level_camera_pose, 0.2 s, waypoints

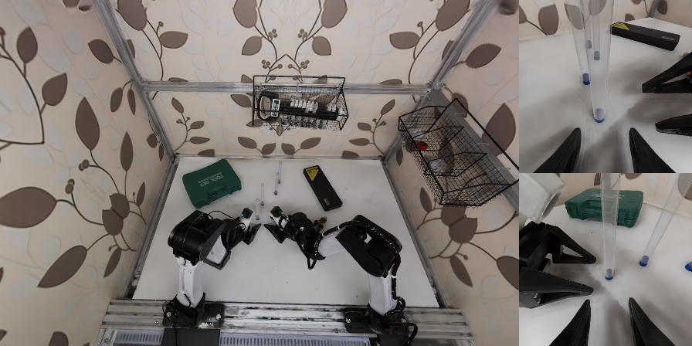R 32 869 433, -72 41 56, 62 1 78, 39. L -36 888 443, 59 40 71, 78 -4 -63, 51. Camera 918, -1 78 63, 100 1 0
R508717358428541556562501578039 L491722361559540571578496437051

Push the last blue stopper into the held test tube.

R508717358428541556562501578040 L487709358561527575578499437052
